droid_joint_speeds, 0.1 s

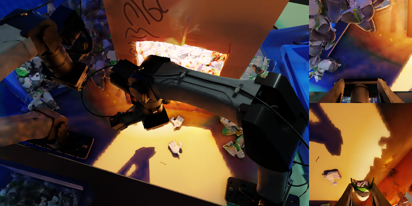R joints 71 115 90 -67 0 -54, 119 43 82, -1 -2 -100, 82 58 -2, 29. L joints -10 58 50 -78 -2 -6, 148 290 138, 7 3 -100, -8 -100 -3, 51. Camera -113 -30 717, 41 12 -90, 27 -96 0

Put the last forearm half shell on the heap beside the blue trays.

[0.00, 0.00, 0.00, 0.00, 0.00, 0.00, 0.74, 0.00, 0.00, 0.00, 0.00, 0.00, 0.00, 0.44]
